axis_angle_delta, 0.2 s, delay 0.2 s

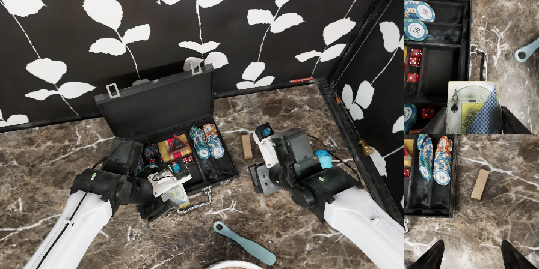R 434 -212 114, 51 9 -85, 18 -98 0, 70. L 417 35 84, 4 -55 -84, -97 -21 9, 62. Camera 211 -9 766, 47 -9 -88, -19 -98 0

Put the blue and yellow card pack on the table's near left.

right rotation: 0.64 0.49 0.59 0.1
left position: -2.4 6.2 3.1; rotation: -0.37 -0.64 0.67 8.4; gripper: 5.1
